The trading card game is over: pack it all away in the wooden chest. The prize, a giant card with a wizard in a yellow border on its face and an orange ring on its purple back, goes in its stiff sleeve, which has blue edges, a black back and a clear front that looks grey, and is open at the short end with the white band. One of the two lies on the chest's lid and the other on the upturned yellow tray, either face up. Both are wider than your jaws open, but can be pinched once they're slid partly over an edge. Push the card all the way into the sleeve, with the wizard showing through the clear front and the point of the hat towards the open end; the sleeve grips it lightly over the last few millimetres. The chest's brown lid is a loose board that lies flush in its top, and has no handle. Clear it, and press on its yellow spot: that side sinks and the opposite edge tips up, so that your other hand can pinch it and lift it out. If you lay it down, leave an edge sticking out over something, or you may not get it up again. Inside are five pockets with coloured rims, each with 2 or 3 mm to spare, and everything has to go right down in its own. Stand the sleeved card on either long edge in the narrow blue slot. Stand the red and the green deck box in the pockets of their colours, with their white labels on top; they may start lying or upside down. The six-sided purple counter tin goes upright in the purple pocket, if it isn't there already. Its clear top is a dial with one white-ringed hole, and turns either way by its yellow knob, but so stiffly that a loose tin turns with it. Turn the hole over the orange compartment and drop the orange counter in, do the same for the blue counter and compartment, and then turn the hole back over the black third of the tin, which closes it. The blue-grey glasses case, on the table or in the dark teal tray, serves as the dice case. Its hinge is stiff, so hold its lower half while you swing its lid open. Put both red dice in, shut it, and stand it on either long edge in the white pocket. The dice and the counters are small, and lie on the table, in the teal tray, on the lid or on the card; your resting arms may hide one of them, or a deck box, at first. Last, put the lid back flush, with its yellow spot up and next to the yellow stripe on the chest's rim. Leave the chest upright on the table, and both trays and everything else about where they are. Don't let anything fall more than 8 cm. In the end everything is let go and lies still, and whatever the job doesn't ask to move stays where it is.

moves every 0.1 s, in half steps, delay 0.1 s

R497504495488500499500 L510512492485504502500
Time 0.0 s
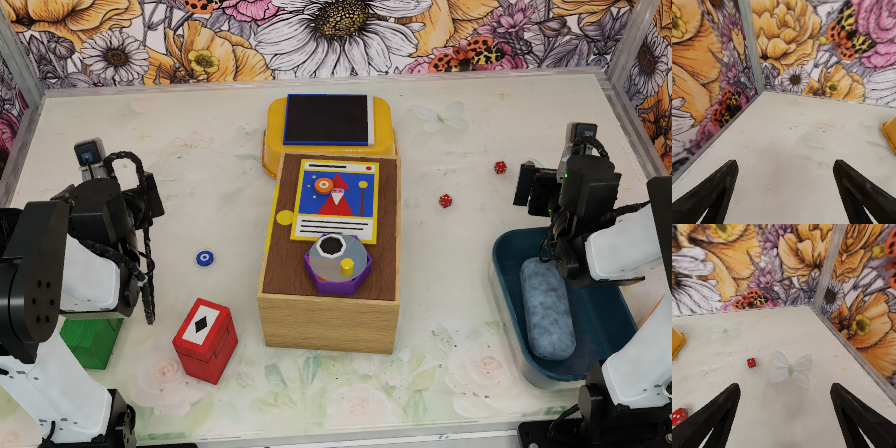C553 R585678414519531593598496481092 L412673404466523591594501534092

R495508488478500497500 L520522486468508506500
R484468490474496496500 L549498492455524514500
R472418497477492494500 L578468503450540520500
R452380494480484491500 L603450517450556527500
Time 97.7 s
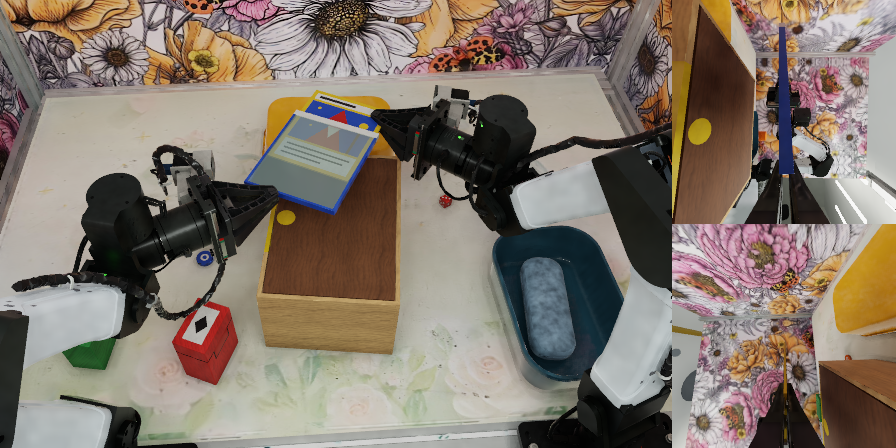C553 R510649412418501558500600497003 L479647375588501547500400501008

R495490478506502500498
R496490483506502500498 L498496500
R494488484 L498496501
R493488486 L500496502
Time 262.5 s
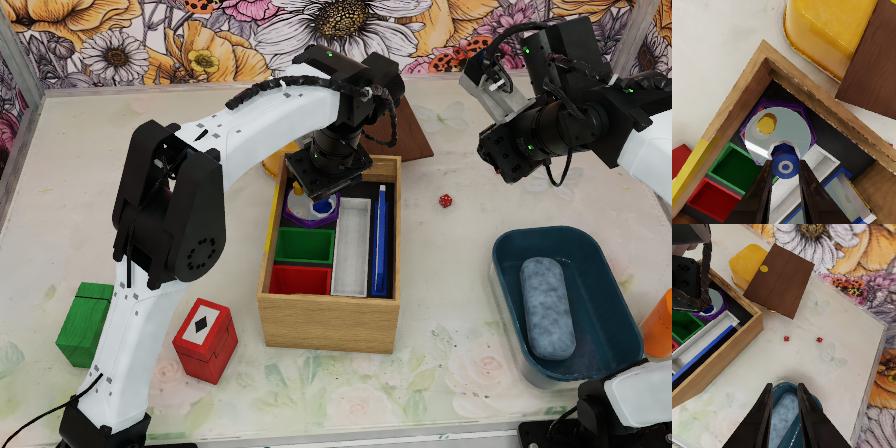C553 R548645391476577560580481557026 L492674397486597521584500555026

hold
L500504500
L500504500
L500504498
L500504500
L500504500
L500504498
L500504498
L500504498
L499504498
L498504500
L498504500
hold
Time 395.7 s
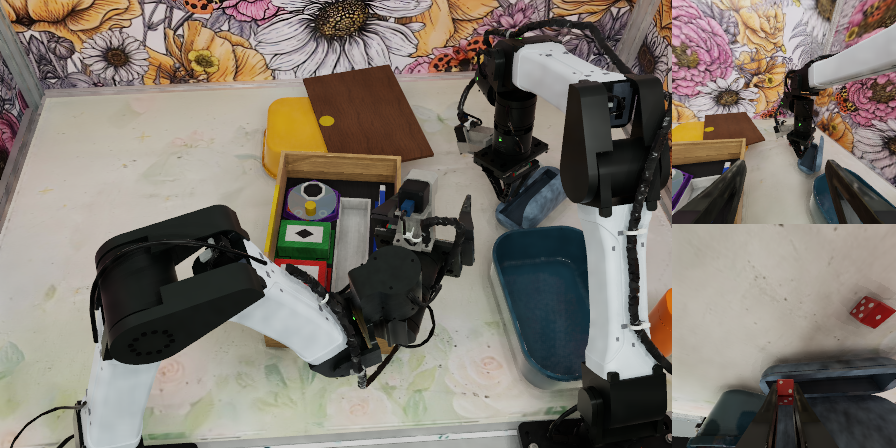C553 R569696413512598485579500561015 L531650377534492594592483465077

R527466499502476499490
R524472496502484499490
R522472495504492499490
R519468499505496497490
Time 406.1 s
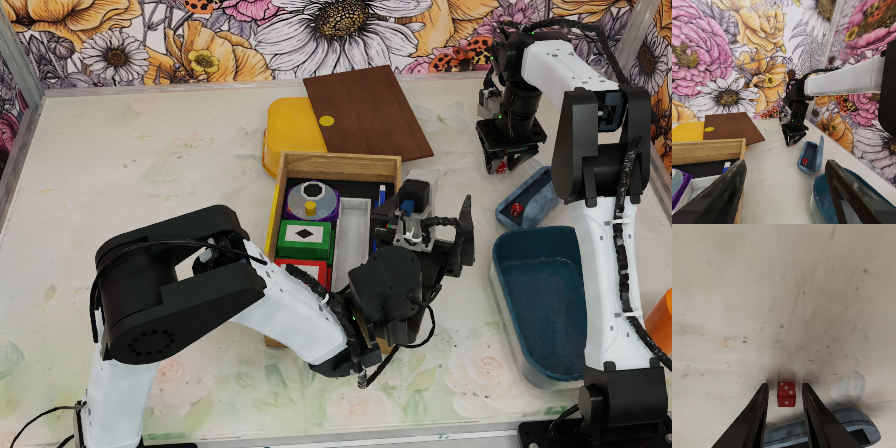C553 R571703436501600501598499522035 L531650377534492594592483465077

R504506493
R504506493
R504506493
R501506494
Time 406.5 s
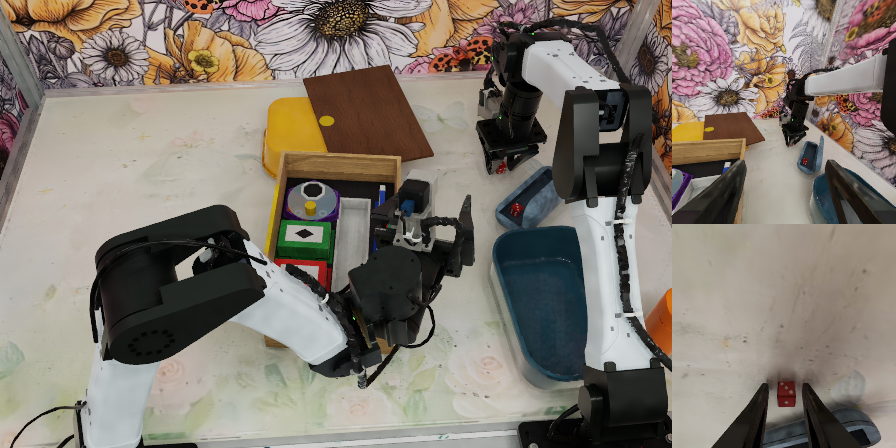C553 R571703436501600502598499522035 L531650377534492594592483465077

R501504494
R501504494496498499464
R501504494496500499464
R501506494496500499485
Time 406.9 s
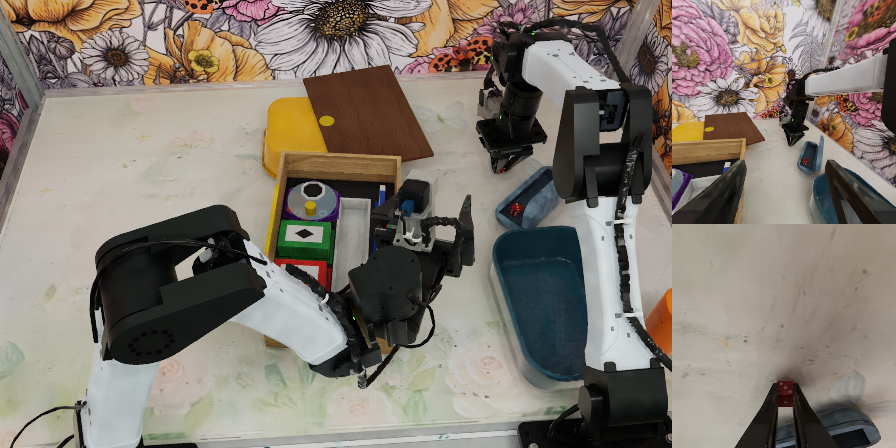C553 R571703436501600502598499522015 L531650377534492594592483465077

R501506494496500499486
R501504494496500499486
R501504496
R500504498
R500504498
R500504498
R500504498
R500504498
R500504498
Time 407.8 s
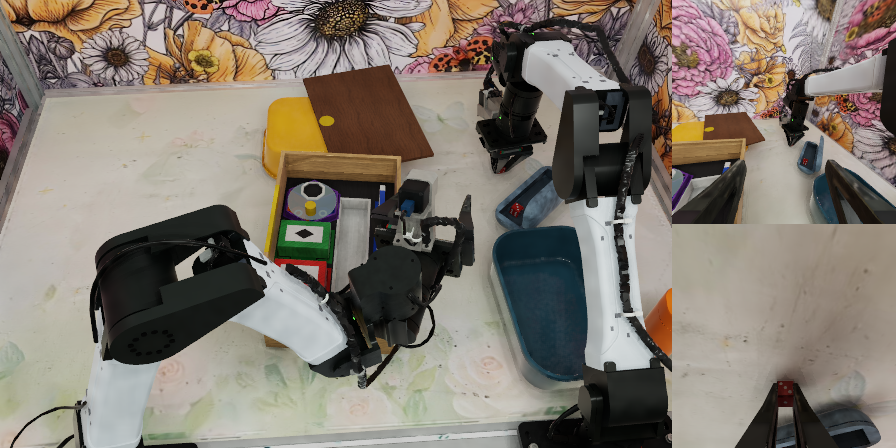C553 R571703436501600502597499522015 L531650377534492594592483465077

R500504498
R500504498
R500504498
R500504498
hold
R503494497
R503486497498498500490
R510468486495486497490
R515450473493476494490
R524438463490462491490
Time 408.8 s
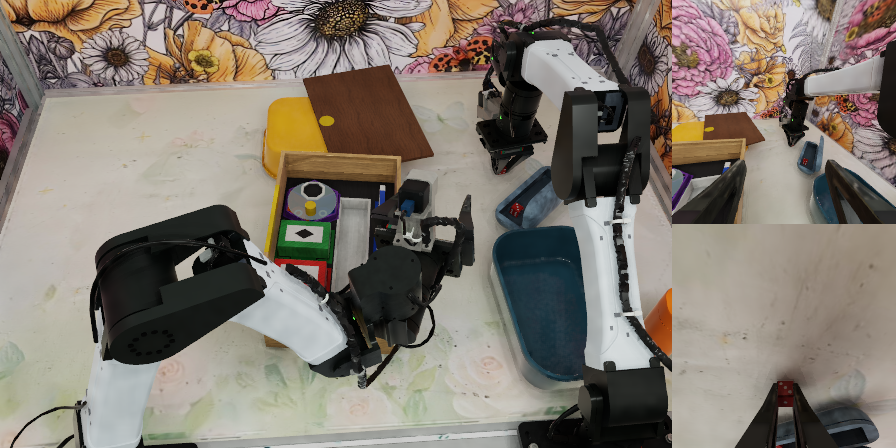C553 R572703433502600497596499527015 L531650377534492594592483465077

R528424462492454492490
R530416462496450493490
R529408466498450493490
R526408469501454496490
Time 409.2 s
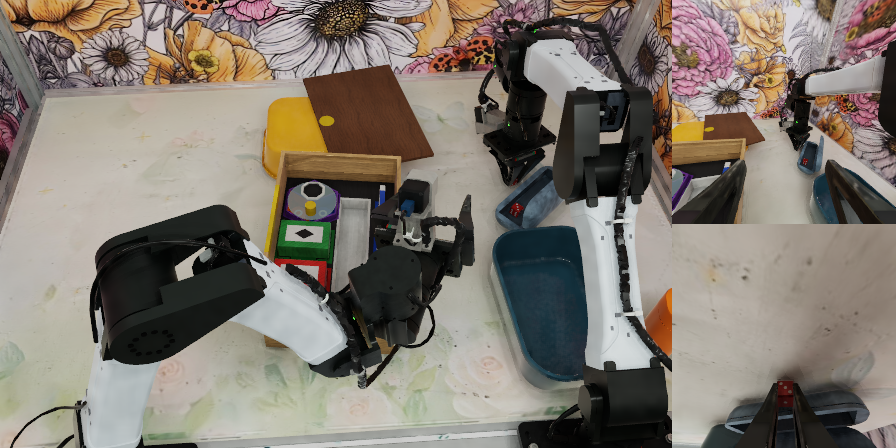C553 R576701426508599487588499547015 L531650377534492594592483465077

R524414471501458496490
R522432470499462498490
R519446472499466498490
R515458479502474499490
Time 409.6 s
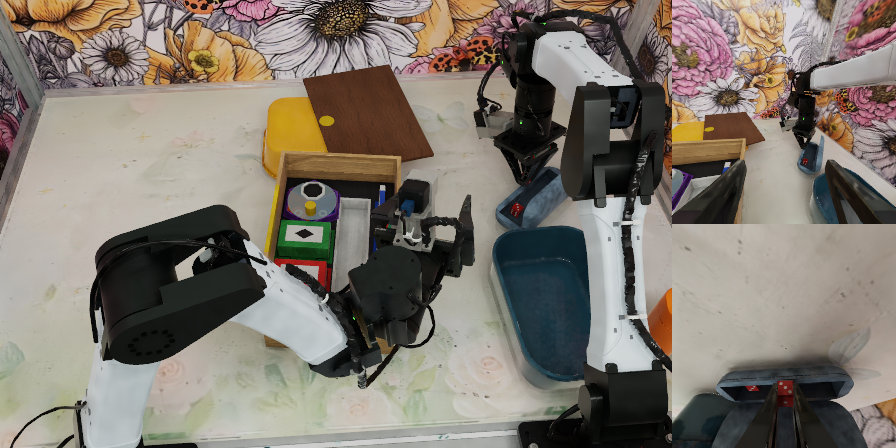C553 R578697422512598484579500561015 L531650377534492594592483465077

R512464484506480500490
R509468498510488500490
R509476506514492501490
R508482510516496502490
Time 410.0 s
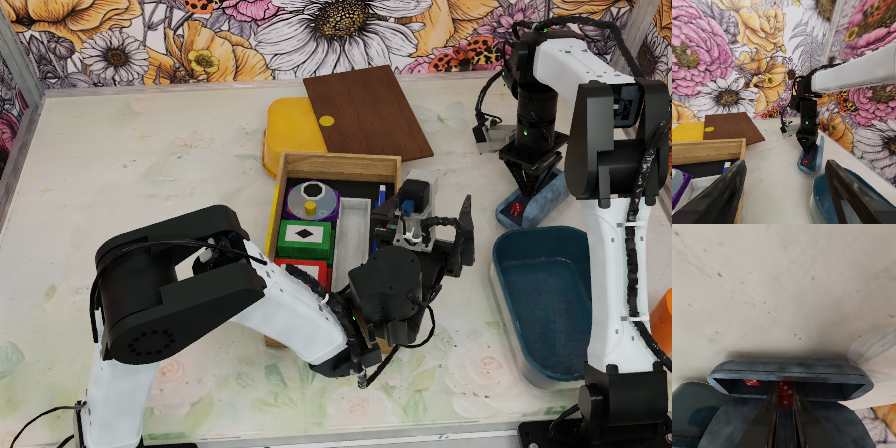C553 R580699418514597480573503568015 L531650377534492594592483465077

R508484510516498502490
R507476514518498500490
R503470519520498501490
R503474519518498502490
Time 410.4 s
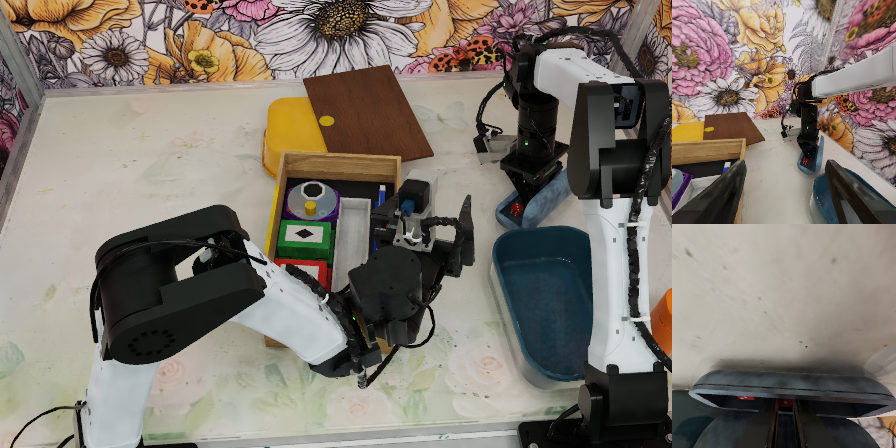C553 R581702416514597479572504569015 L531650377534492594592483465077

R506480518518498502490
R506484518516498502490
R506490516516500502490
R506494516514500501490
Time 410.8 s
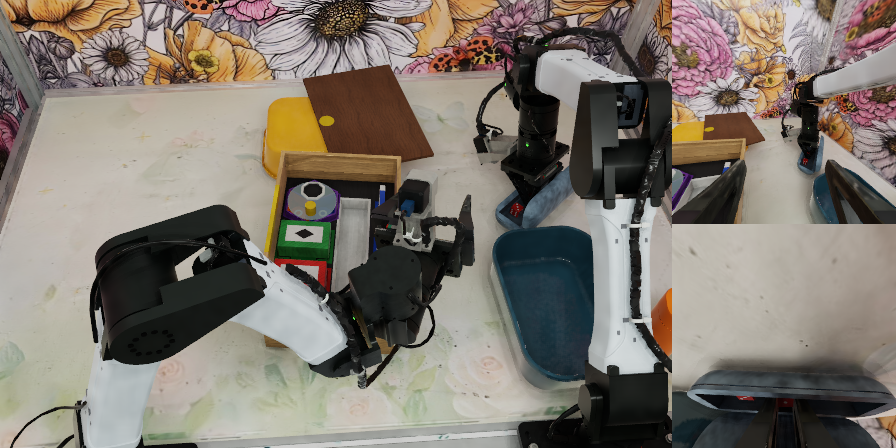C553 R581702416514597481572503570015 L531650377534492594592483465077

R506494516514500501490
R506494516512500501490
R506494516512500501490
R507494514512500501490
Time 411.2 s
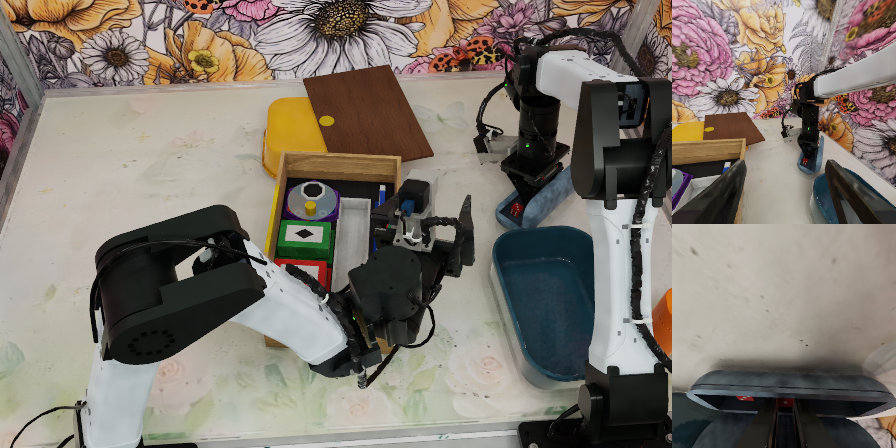C553 R581702416514597482572502570015 L531650377534492594592483465077

R507494514512500501490
R507492514512502501490
R506492516510502500490
R507492514510502500490
R506492516510502500514
R506492516510502500511
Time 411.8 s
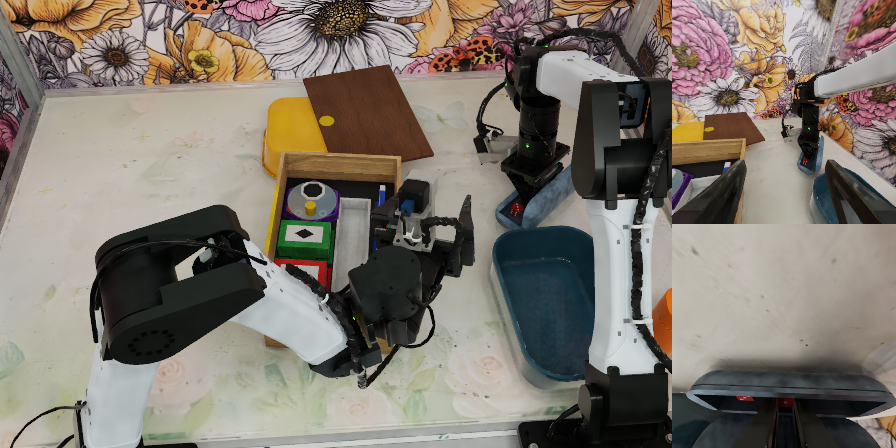C553 R581702416514598483572502570016 L531650377534492594592483465077

R506492516510502500509
R505492514510500500500
R505492512510500500500
R506492510508500500500
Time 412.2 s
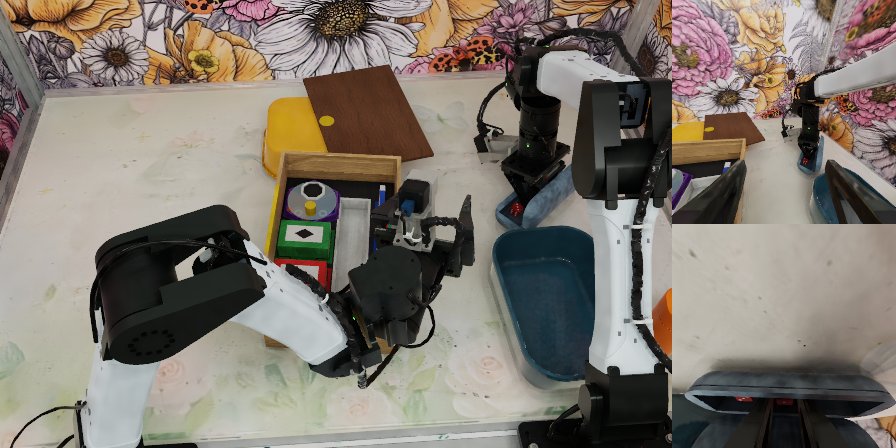C553 R581702416514598484572501570025 L531650377534492594592483465077

R506492510506500500500
R506492510506500501500
R506492510506500500500
R506492510506500500500
R506492510506500500500
R506492510506500500500
R506492510506500500500
R506492510506500500500
R506492510506500500500
R506492510506500500500
R503480505504502501500
R500468498500502502500
R491440510503500505500
R481414520508498508500
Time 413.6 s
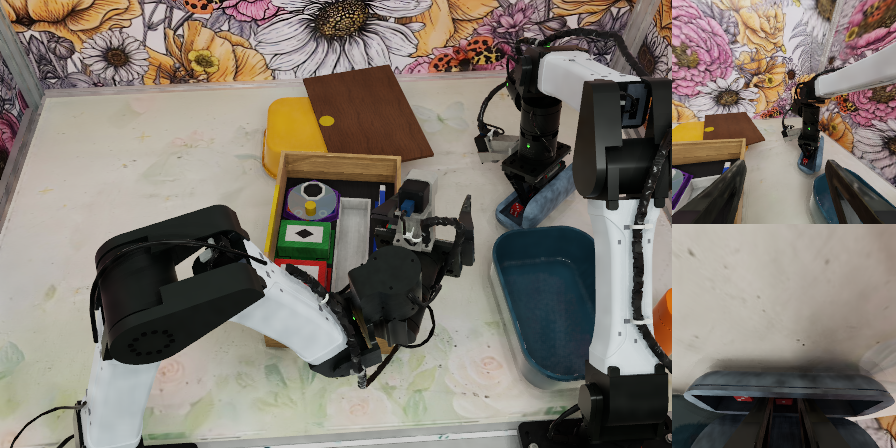C553 R582702417514598484572501569025 L531650377534492594592483465077

R461388542522490518500
R444378550533484527500
R433360553541478535500
R426334556552476540500
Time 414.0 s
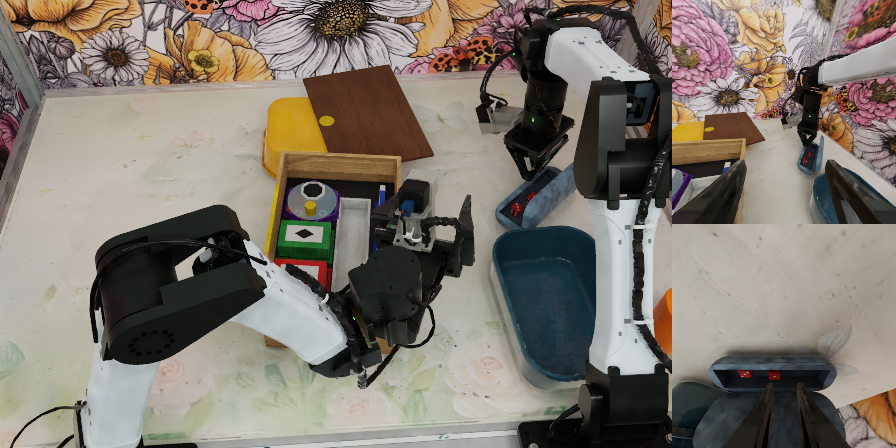C553 R579690425507600496570498572025 L531650377534492594592483465077

R425310552558476541540
R425300545561476544540
R425298535563476546529
R426300525560476550509
